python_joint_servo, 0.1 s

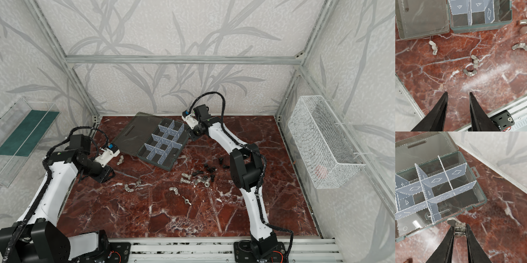R joints 25 131 114 -36 -11 -14, 521 -28 102, 45 43 -79, 68 -73 -1, 19. L joints 9 72 62 -62 14 38, 266 307 151, 31 -19 -93, -50 -86 0, 34. Camera -118 -62 888, 64 0 -77, 0 -100 0
right.servo_j([0.432, 2.293, 1.995, -0.632, -0.199, -0.252])
right.gripper.move(0.019)
left.servo_j([0.161, 1.264, 1.083, -1.088, 0.244, 0.661])
left.gripper.move(0.034)

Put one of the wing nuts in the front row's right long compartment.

right.servo_j([0.425, 2.459, 2.225, -0.577, -0.233, -0.255])
right.gripper.move(0.000)
